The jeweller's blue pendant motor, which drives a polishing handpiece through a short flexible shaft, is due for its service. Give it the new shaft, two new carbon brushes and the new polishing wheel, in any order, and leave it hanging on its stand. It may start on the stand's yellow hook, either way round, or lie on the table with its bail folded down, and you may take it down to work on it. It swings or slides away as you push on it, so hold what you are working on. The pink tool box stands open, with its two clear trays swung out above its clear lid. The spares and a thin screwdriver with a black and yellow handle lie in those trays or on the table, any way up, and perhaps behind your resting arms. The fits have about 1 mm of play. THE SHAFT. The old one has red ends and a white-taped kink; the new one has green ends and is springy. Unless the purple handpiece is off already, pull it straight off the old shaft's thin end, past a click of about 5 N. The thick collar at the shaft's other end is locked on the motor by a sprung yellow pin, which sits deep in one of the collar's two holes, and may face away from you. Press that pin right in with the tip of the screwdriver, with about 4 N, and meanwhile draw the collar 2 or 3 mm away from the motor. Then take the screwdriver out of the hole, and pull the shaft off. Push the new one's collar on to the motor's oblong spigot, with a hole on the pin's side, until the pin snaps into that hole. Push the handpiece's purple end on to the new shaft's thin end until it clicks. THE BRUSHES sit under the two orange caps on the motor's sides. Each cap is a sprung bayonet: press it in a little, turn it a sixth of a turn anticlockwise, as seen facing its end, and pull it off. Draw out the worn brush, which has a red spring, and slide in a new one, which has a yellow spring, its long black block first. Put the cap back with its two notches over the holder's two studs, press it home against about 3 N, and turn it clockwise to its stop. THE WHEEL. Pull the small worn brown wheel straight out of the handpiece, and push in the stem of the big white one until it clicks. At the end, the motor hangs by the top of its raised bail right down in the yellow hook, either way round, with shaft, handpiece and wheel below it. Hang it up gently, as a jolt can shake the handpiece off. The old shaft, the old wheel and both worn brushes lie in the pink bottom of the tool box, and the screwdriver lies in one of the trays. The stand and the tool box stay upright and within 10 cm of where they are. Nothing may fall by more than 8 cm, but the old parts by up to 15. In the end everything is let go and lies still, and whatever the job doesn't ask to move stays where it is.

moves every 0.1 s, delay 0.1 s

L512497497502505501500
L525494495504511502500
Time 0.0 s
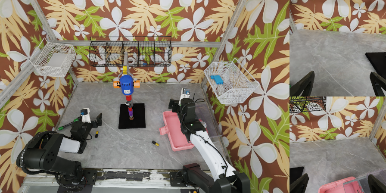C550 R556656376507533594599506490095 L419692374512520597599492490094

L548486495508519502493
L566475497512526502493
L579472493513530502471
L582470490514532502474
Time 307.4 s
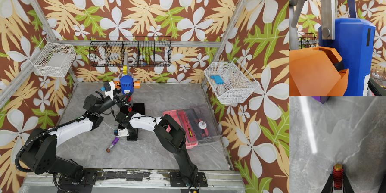C550 R485717339499600500505500600015 L483628372583471547550501413062

R501501499500499500495
R501501499500499500495
R501501499500499500495
R501501499500499500508
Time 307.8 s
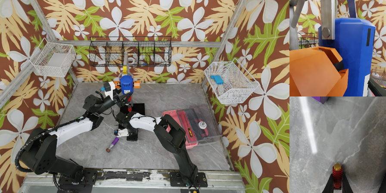C550 R485717339499600500505500600013 L483628372583471547550501413062

R502501499
R502501499
R502501499
R502501498
R503501498500500499500
R505489497499500498500
R507477496
R506467497
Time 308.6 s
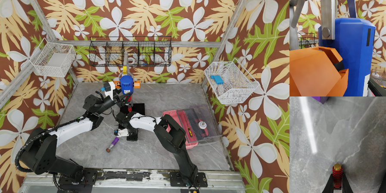C550 R485717339499600500505500600014 L483628372583471547550501413062

R503458499
R499458501
R498461502503500503500
R500472501503500503500
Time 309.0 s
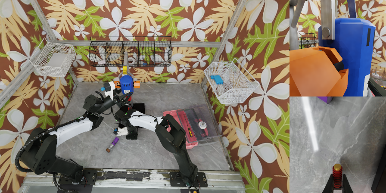C550 R485712339502600498505502600014 L483628372583471547550501413062

R501482501502500503500
R500487501502500502500
R500488501502500502500
R500488501502500502500
R500488501502500502500
R500488501502500502500
R500487501502500502500
R500487501502500502500
R500487501502500502500
R500488501502500502500
R500487501502500502500
R500488501502500502500
R500488501
R500488501
R500488501
R515484502504505498500
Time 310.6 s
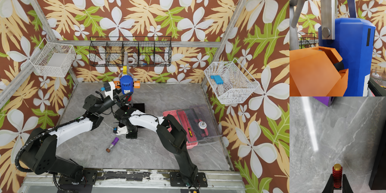C550 R485710339501600499505501600014 L483628372583471547550501413062

R531482503507510494500
R545480506510516491500
R554481509511520490500
R553483512510523491500
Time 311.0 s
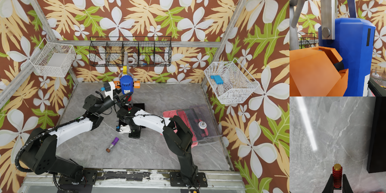C550 R493704340504600505513494599014 L483628372583471547550501413062

R551484512508525493500
R546487512505526495500
R543490511502526497500
R540491512499528500500
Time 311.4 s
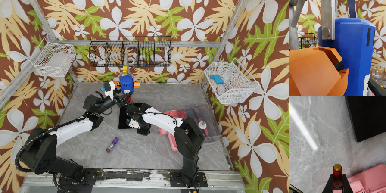C550 R507698344511599511537486592014 L483628372583471547550501413062

R537491512497530502500
R534488515498531504500
R529485517498530506500
R525486517499528507500
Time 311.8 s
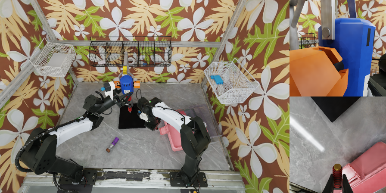C550 R521695349513599507563487576014 L483628372583471547550501413062

R523487517500526507500
R524495514498526505500
R524500514496526504500
R524501516497527505500
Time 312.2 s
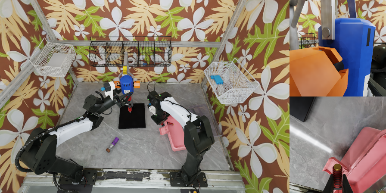C550 R531692355510599504582490556014 L483628372583471547550501413062

R525503516497527505500
R524506517497527506500
R523506519498526506500
R521506525501525507500
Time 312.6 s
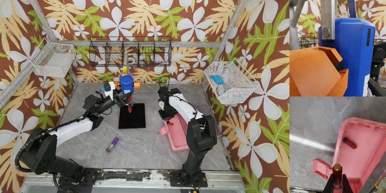C550 R541691360506600501595494530014 L483628372583471547550501413062

R519505530504523508500
R514506526503518507500
R509506521503513505500
R503506509500506502500
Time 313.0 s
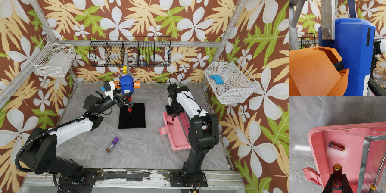C550 R550692365501600503600499507014 L483628372583471547550501413062

R500506500497502501500
R498506499497500500500
R498506499
R498506500
R498506501
R498506501
R498506500
R498506501
R498506501
R498506501
R498506501
R498506501
R498506501
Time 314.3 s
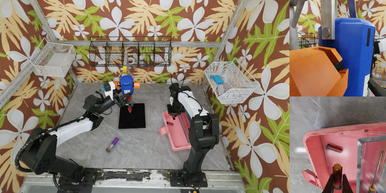C550 R551692366501600503600499504014 L483628372583471547550501413062

R498505501
R498502501
R498499501
R498498501
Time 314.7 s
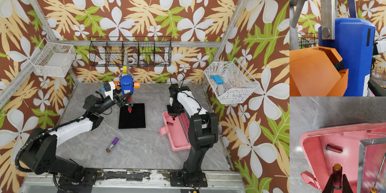C550 R551694366501600501600499504014 L483628372583471547550501413062

R498499501
R498498501
R498499501
R498499501
R498499501
R498499501
R498499501
R498507501503500502500
R497515502506501502500
R499528493506501502500
R500529489506501501500
R499518494507500502500
R499512499508500502500
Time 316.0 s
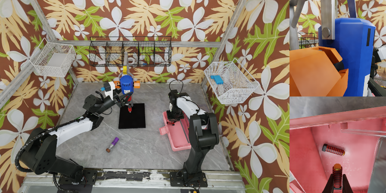C550 R551704361501600498600499504014 L483628372583471547550501413062

R499510501508500501500
R500510496506500501500
R500509496505500501500
R500504498505500501500
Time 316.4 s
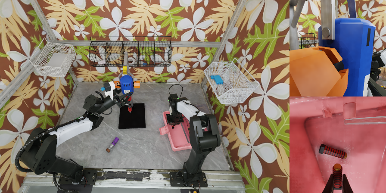C550 R551709358500600501600500504014 L483628372583471547550501413062

R500502499504500501500
R500501498503500500500
R501501496
R501502493
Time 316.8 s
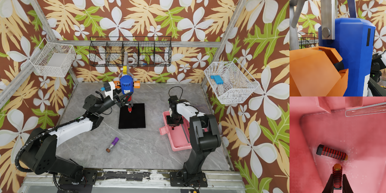C550 R551711358500600501600500504014 L483628372583471547550501413062

R502502494
R502500494500500500500
R502498494499500500500
R502498494
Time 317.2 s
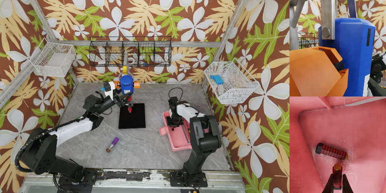C550 R551712357500600502600500504014 L483628372583471547550501413062

R502498495
R502498495
R502498495
R502498496
R501498496
R501499497
hold
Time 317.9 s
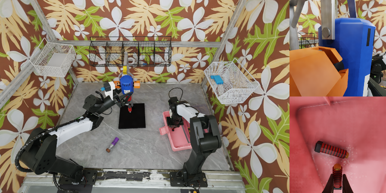C550 R551712356500600501600500504014 L483628372583471547550501413062

hold
hold
R500499500501500500516
R500499501501500500516
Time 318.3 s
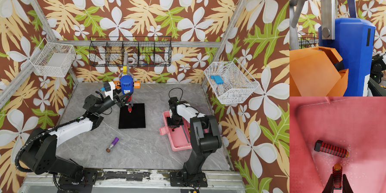C550 R551712355500600501600500504016 L483628372583471547550501413062

R500499501501500500510
hold
hold
hold
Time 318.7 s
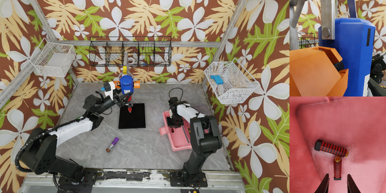C550 R551712355500600501600500504028 L483628372583471547550501413062

R501500499500500500500
R501500498499500499500
R501485495498500499500
R502471491496499499500
R502453494
R501442498
R500448500501499500500
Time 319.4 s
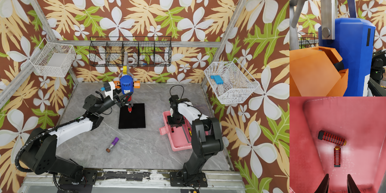C550 R552706353500600498600500504028 L483628372583471547550501413062

R499458500501499501500
R499475501507496507500
R499484506514494513500
R508484500522492517500
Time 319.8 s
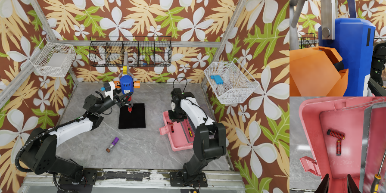C550 R551691355497600504600503505028 L483628372583471547550501413062

R516482496529492518500
R523480491534492514500
R526479489538493509500
R528481489539494502500
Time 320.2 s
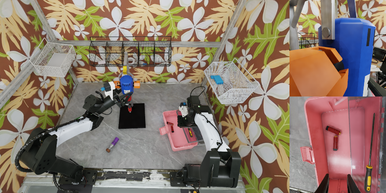C550 R558687348484596524599515507028 L483628372583471547550501413062

R529483490539495496500
R527486493535497491500
R524487496531498488500
R518488501523498489500
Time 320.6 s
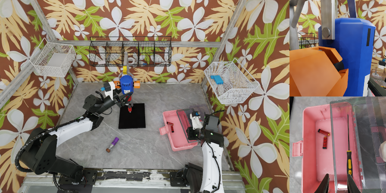C550 R570684337489580559599509507028 L483628372583471547550501413062

R514488505518499491500
R508494505508499495500
R504498502501500498500
R502497503
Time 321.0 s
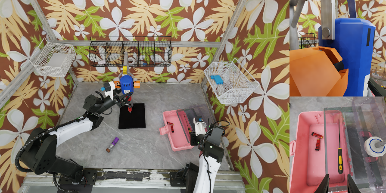C550 R573684334496572569600500506028 L483628372583471547550501413062

R502497504
R503495506
R504494507
R504494507
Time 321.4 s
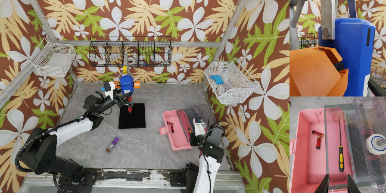C550 R573684333495574568600501506028 L483628372583471547550501413062

R504494507
R504494507
R504494508
R504494508
R504493508503499498500
R504492507503499498500
R504492507503499498500
R503492507503499498500
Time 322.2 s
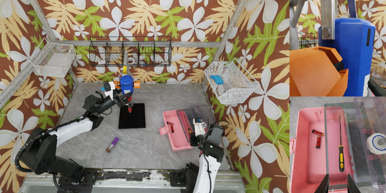C550 R573685333495574567600501506028 L483628372583471547550501413062

R507495520507498497500
R511498533510498495500
R512509536509499495500
R510517532508500496500
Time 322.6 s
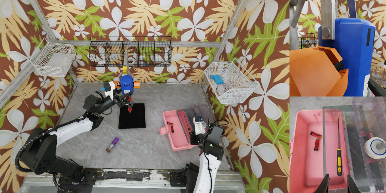C550 R574686336495573568600500508028 L483628372583471547550501413062

R510510524507502496500
R509506521508502497500
R507504520508502497500
R504507517506501498500
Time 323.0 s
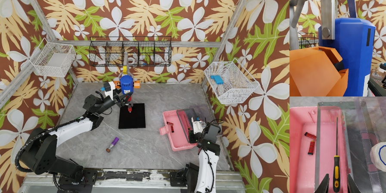C550 R575693341495572569600499508028 L483628372583471547550501413062

R502507514504501498500
R503504513504501498500
R504503511504501499500
R504502510503502499500
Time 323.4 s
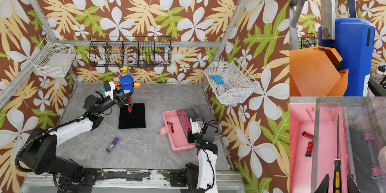C550 R574696342495572569600498509028 L483628372583471547550501413062

R502500506502501499500
R501499503
R500500500501500500500
R499502498
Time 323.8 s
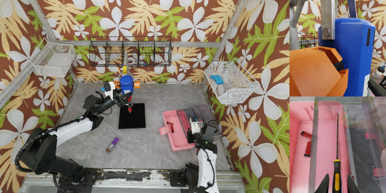C550 R574698342495572569600499509028 L483628372583471547550501413062

R499503499
R500503499
R500503500
R500503500
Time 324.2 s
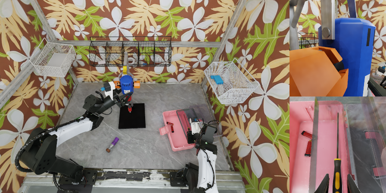C550 R574698342495572569600499509028 L483628372583471547550501413062

R499503500
R500503500
R500503500
R500503500
R499503500
R499503500
R500503500
R500503500
R500502501
R499502501499500501477
R500502500499500501477
R501501501500500500489
R501500501500500500494
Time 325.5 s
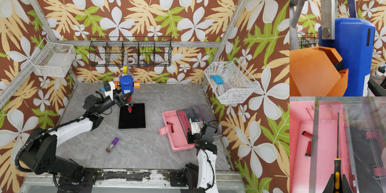C550 R574698342494572569600499509013 L483628372583471547550501413062

R500501501500500500494
R500500501500500500494
R500501500
R500502499499501501490
R499493497
R498484495497500501490
R498475495
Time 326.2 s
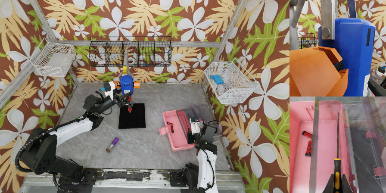C550 R574698342494573568600499509013 L483628372583471547550501413062

R499466498499500501490
R502468503
R502474505
R502484505502500499490
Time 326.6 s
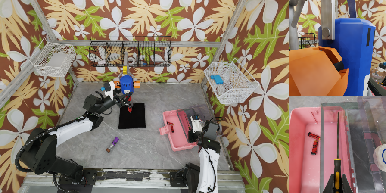C550 R573690340494574567600501509013 L483628372583471547550501413062

R502489507504500499490
R503491507504500499490
R503491507504500499490
R502491507504500499490
R502491507504500499490
R502491507504500499490
R503492507504500499490
R503491507504500498490
R502492507504500499490
R503492507504500499490
R503492507504500499490
R503492507504500499490
R502492507504500499490
R502492507504500499490
R493486506504502502490
R483481505504505506490
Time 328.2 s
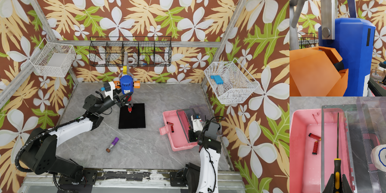C550 R573689340493575566600501509013 L483628372583471547550501413062

R463466510510504512490
R450452516516504516490
R440444515518503522490
R438441514518503527490
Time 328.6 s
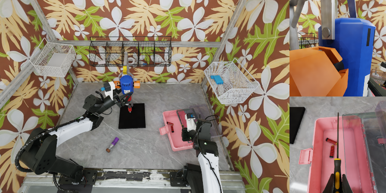C550 R558683341482569570598511514013 L483628372583471547550501413062

R438438510516504533490
R437435508514504537490
R434436504511505542490
R432438503508505545490
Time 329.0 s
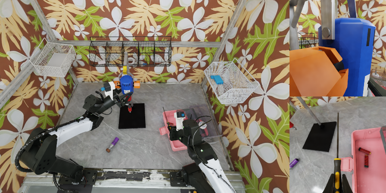C550 R535673339459556572591535524013 L483628372583471548550501413062

R431437499503507550490
R431437497498508554490
R435438492493509556490
R440436489490509558490
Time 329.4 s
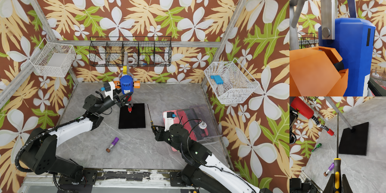C550 R510662333437537569569568526013 L483628372583471548550501413062

R448429488489510558490
R455424489488510558490
R465429492488510553490
R473433494488510548490
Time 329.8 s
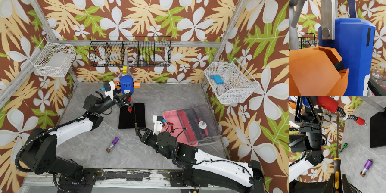C550 R491653326427519565536592514013 L483628372583471548550501413062

R480440498490509542490
R483442498492509539490
R488451507495506530490
R491460513498503522490
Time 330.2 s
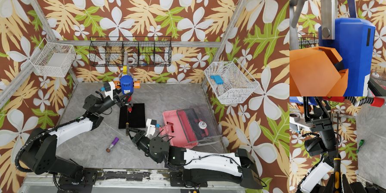C550 R481646323426506567510599502013 L483628372583471548550501413062

R498463521500503517490
R500465523502502514490
R499468514502501512490
R498471506503499511490
